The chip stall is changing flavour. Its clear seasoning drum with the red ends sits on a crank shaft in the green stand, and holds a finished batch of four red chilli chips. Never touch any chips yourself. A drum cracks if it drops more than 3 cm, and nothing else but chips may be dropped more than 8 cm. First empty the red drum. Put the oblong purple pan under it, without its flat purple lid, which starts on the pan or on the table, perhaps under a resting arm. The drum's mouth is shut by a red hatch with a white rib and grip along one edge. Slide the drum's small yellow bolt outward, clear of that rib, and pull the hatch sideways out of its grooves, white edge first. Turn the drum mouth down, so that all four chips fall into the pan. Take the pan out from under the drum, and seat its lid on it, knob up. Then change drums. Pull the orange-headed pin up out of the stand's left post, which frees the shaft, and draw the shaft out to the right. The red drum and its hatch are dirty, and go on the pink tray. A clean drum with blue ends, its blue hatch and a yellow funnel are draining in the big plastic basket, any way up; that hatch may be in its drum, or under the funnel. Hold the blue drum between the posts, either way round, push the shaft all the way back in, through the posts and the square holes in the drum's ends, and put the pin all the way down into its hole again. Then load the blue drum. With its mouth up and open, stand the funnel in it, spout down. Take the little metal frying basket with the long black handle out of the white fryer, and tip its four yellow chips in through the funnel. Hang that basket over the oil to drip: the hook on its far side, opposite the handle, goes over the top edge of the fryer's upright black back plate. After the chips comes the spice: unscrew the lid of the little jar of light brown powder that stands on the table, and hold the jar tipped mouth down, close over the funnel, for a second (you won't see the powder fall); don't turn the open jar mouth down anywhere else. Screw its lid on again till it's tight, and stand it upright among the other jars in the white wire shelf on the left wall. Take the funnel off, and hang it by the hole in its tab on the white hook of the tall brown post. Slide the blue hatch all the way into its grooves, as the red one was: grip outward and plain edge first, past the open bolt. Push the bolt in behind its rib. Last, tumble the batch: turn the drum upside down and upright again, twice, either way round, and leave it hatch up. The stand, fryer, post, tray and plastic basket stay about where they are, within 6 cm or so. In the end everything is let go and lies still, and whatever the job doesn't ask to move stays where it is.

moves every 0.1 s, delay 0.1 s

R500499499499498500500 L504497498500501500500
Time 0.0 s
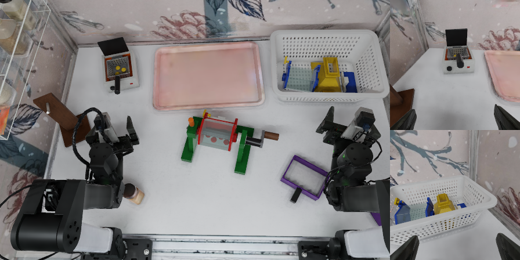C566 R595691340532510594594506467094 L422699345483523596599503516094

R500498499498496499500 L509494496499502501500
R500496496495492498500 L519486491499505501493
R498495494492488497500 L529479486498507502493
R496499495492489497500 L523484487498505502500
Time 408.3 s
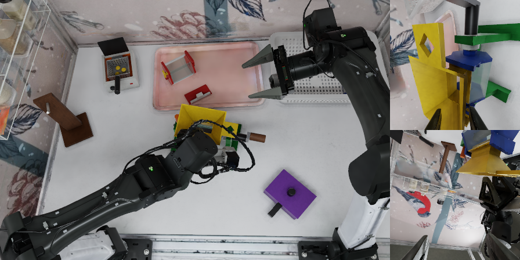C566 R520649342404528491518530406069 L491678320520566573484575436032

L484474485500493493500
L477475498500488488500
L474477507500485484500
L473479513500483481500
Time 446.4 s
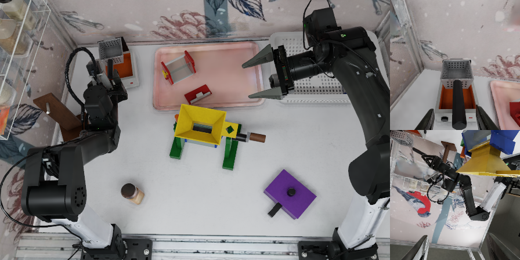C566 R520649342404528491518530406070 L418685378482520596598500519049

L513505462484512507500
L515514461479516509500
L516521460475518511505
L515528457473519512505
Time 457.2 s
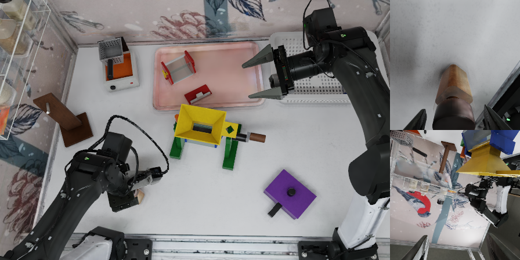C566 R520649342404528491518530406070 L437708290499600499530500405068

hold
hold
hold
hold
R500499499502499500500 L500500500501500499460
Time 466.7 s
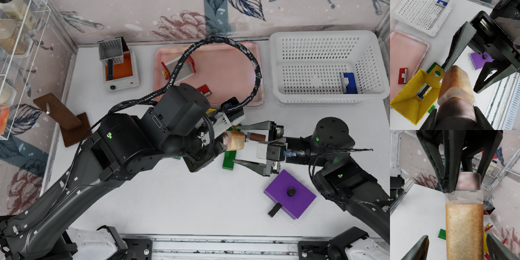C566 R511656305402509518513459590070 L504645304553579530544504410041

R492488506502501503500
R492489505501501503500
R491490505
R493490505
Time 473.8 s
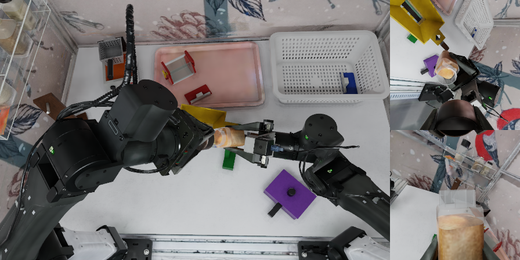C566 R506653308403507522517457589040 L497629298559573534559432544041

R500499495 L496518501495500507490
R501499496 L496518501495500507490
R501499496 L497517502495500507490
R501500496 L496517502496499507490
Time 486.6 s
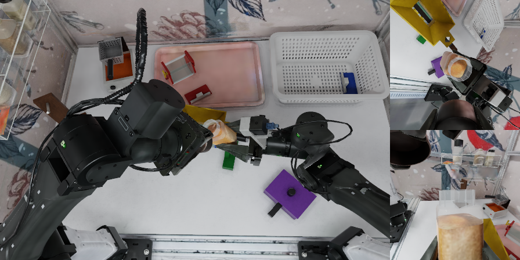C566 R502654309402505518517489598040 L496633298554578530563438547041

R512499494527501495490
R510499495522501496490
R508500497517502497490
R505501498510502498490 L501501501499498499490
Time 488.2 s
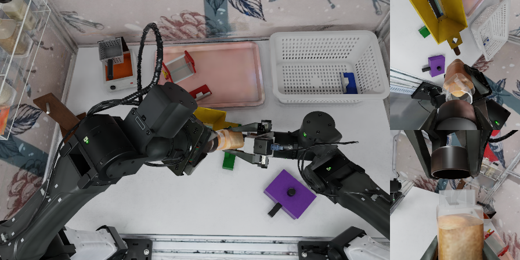C566 R505654307402508516512459590040 L499640300553580529549443566041

R504498501501504501490 L505501504498495497490
R503498501501504502490 L505501502498496498490
R503497501501504502490 L504500502499497498490
R503497501502504502490 L503500502
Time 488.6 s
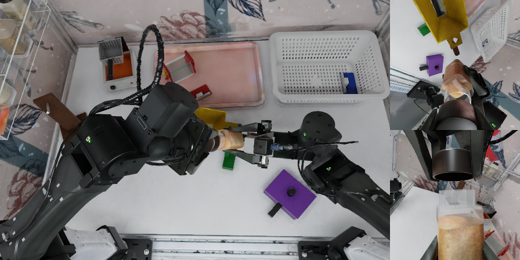C566 R505654307402508516512459591040 L500640301553579530545444569041

R503497501502504502490 L503500502
R503497501502504502490 L503501502
R503497501502504502490 L503501502
R503497501502504502490 L503500502
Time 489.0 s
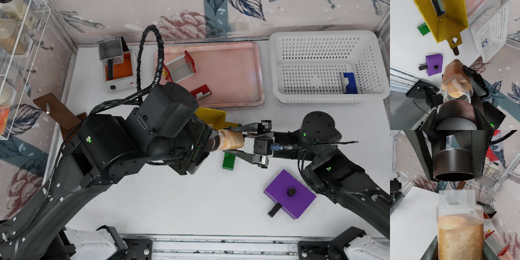C566 R505654307402508516512459591040 L500640301553579530544444570041

R503497501502504502490 L502500502
R503497501501503502490 L502500502
R502497502 L502500502
R501499502 L502500501
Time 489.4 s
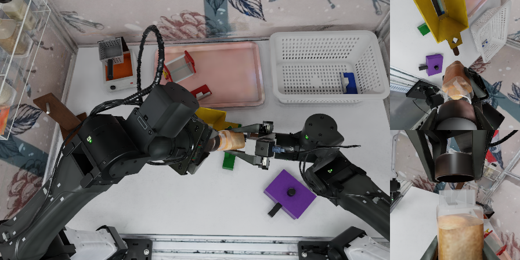C566 R506653307402507518513458590040 L500640301553579530544444570041

L503500501
L502500501
L502499501
L502499501
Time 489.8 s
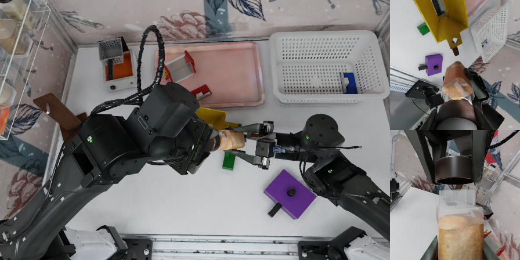C566 R506653307402506518514457589040 L500640301554579530544444570041

hold
hold
hold
hold
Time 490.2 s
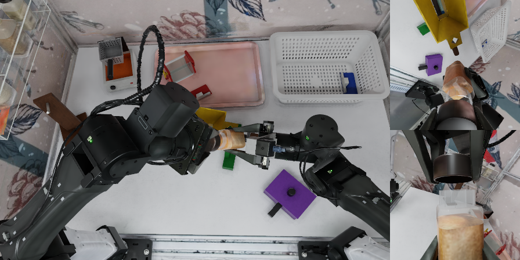C566 R506653307402506519515458590040 L500640301554579530544444570041

hold
L502500502
L502500502
L502501503
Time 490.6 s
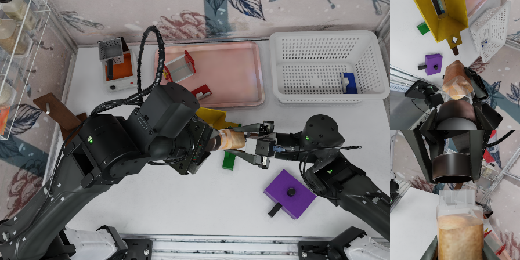C566 R506653307402506519515458590040 L500640301554579530543444571041

L503502504
L503503504
L503503504
L502503503
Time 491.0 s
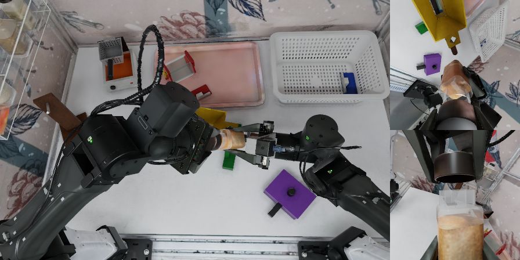C566 R506653307402506519515458590040 L501640301554578530543443570041

L502504503
L501504503
L501504503
L502504503
L501504503
L501504503
L501504503
L501504503
L501504503
L501504503
L501503502
L501502501
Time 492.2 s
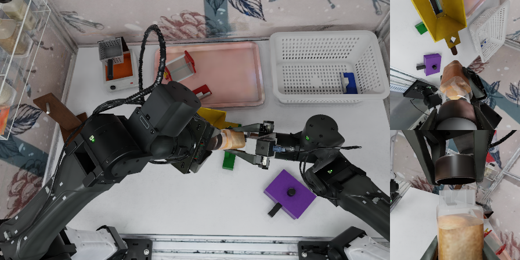C566 R506653307402506519515458590040 L501640301554578530543443570041

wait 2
L501503502
L502504502
L503506502
L503507503
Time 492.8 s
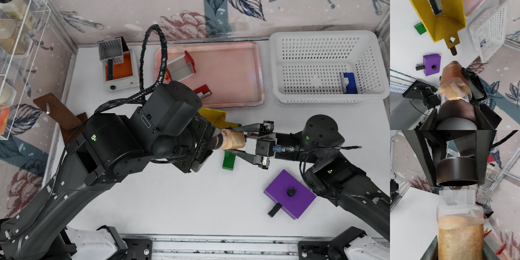C566 R506653307402506519515458590040 L501641302554578531543443570041

L503508503
L504508503
L504508503500501501490
L504507503
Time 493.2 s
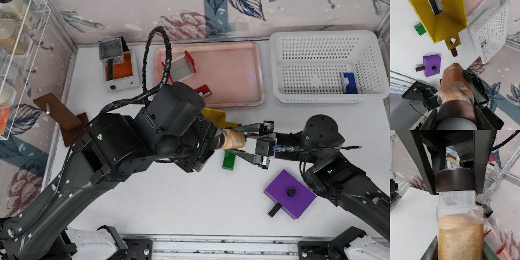C566 R506653307402506519515458590040 L502642303554579530543443570041

L504506502503505503490
L503506502505508504490
L503505501508512506490
L502505501510515507490
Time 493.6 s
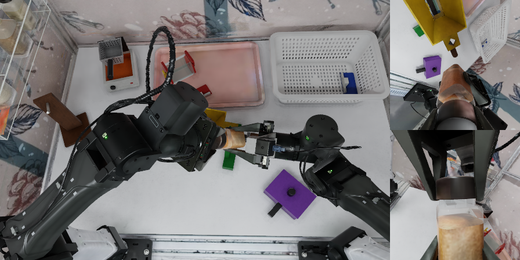C566 R506653307402506520515458590040 L503644303554579530546443568041

L502504501511517508490
L502504501512518508490
L502504501511517508490
L502504501511516507490
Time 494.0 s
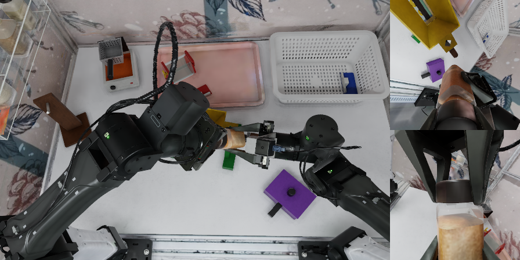C566 R506653307402506520515458590040 L503644303553579530557440556041

L502504501509513506490
L502503501508511505490
L501502500506508504490
L501502500504506503490
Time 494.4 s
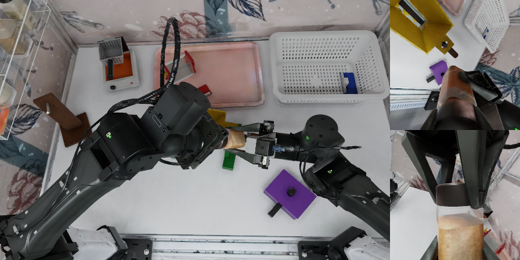C566 R506653307402506520515458590040 L504645304553579530567439543041

L501502500503505502490
L501502500502503502490
L501502500502503501490
L501502500
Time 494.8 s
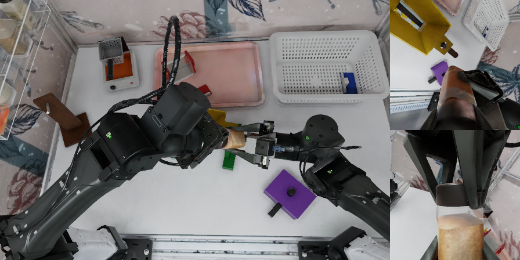C566 R506653307402506520515458590040 L504645304553579530569439539041

L501502500
hold
hold
hold
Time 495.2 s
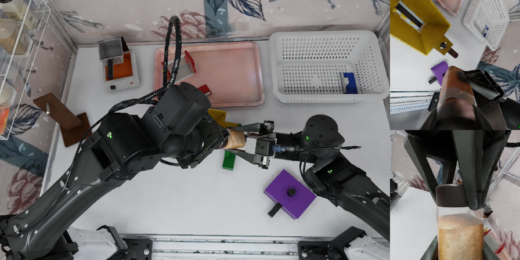C566 R506653307402506520515458590040 L504645304553579530569439538041

hold
R500498499 L500500500501502501490
R500498500 L500500500502504502490
R500498500 L500500499506509504490
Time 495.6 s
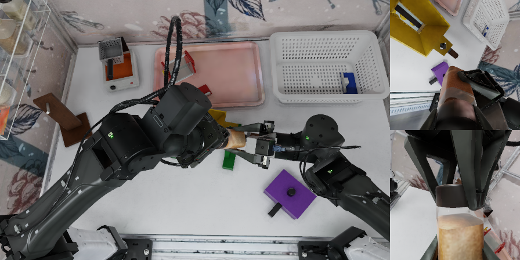C566 R506654307402506520515459590040 L504645304553579530570439536041

R500498500 L500500499509513506490
R500498499 L500500499512517507490
R500498500 L500500500514520509490
R500498500 L499500500515522509490
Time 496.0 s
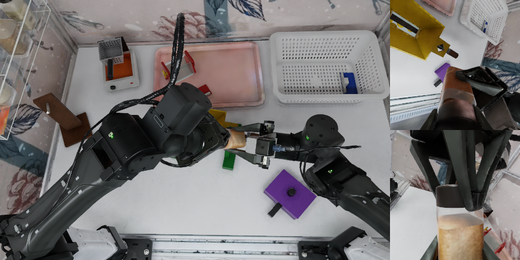C566 R506654307402507520515459590040 L504645304553579530577440522041

R499497500 L499499499516523510490
R500497500 L499499499516523510490
R499498499 L499499499517525511490
R499499497 L498500497518529513490
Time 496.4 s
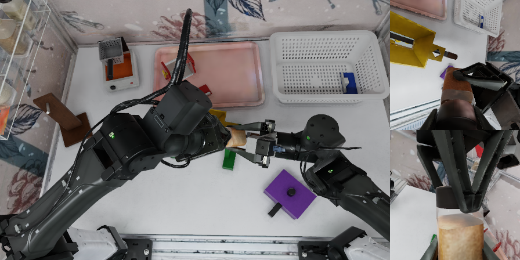C566 R507653308403506522517456588040 L504645305553578532582443504041

R498501494496497500490 L498501495520532515490
R498502492493496500490 L498502493521535516490
R497504490491494499490 L497503491522537518490
R496505487489493499490 L496505490522539520490
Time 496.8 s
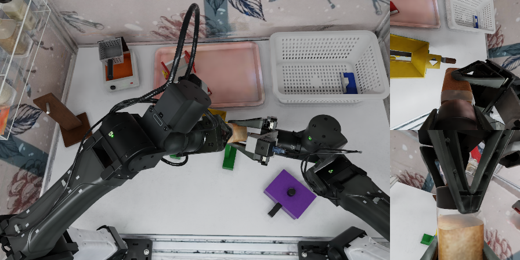C566 R507652311404504528522449583040 L505644307555576535584447484041

R496507485488491499490 L495506488523541521490
R495508484486491499490 L495507488524542522490
R495508483485490499490 L495507487524543523490
R495508484486490499490 L495507487523542522490
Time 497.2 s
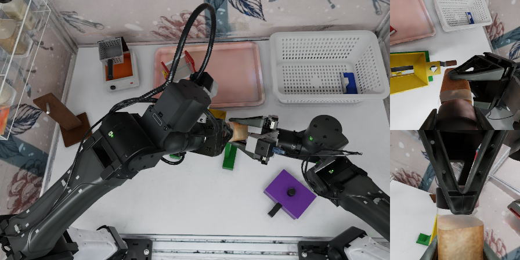C566 R508651311404503528523448582041 L505643307555576535581461457041

R496506486488492499490 L496506489521537519490
R496504490491494500490 L496504492519534517490
R496505489490493500490 L496505491521536518490
R496506487488492500490 L496506490520536519490
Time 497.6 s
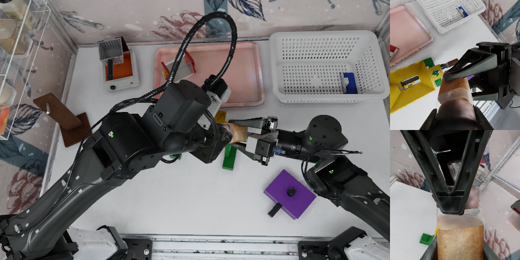C566 R508651311404504528522448582041 L505643307555576535573476436041

R495508485487491499490 L495507488520537520490
R494509484486490499490 L494508487518534519490
R495509484486490499490 L494508487516532518490
R494509484485490499490 L495508487513528516490
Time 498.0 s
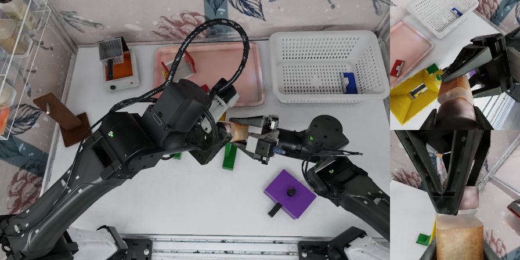C566 R508651312404503529523447581041 L505643308555575536563490423041

R494509484485490499490 L495508487512526515490
R494509484485490499490 L495507488510523513490
R494509484486490499490 L495507488508520512490
R494509484485490499490 L495507488506517510490
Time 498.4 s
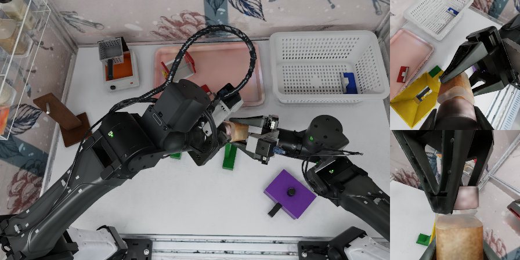C566 R508651312404503529523447582041 L505643308555576535555499417041

R495508485487491499490 L496506488504515509490
R496506488490493499490 L496505490503512507490
R497503492493495500490 L497502493502508504490
R497501494495496500490 L498501495502506503531
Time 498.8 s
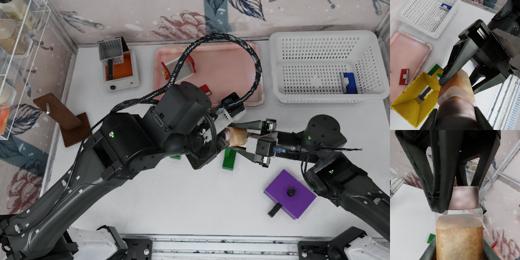C566 R507653309403506524518454587041 L505645306554578532547504412040

R497501494495496500490 L498501495502506503531
R497501494495497500490 L498501495501505503527
L498500495500503502500
R500499504 L498499495
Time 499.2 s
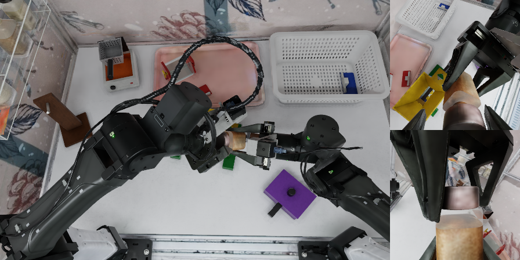C566 R506653306402506518514457589041 L505645306554578532543507410069

R500499505 L499499496
R500499505 L499498496
R500499506501503500490 L499498496
R500499506501503500490 L499498496
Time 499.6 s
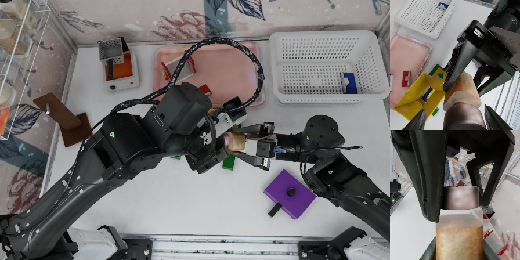C566 R506654306402506517513459590041 L504645305553579532542508410069

R500498506501503500490 L499498496
R500498506501503500490 L499498497
R500499506501503500490 L499498497
R500499506501504500490 L499498497
R501499507501504500490 L499497497
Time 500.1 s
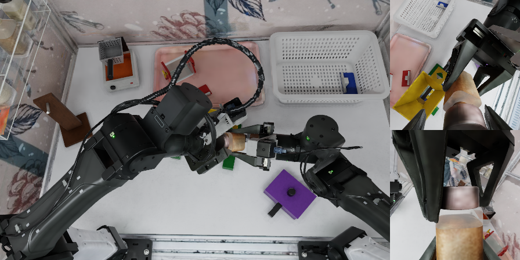C566 R506654306402506517513459590041 L504646305553579531542508409069

R501499507501504500490 L500497498
R500499507501504500490 L500497498
R500499507501504500490 L500497498
R501499507501504500490 L500497498
R501499507501504500490 L500497498
R500499507501504500490 L500497498
R500499507501504500490 L498494497
R501499507501504500490 L496491496
R501499507501504500490 L491483493
R500499507501504500490 L487478491500500497500
R501499507501504500490 L485479491503499493500
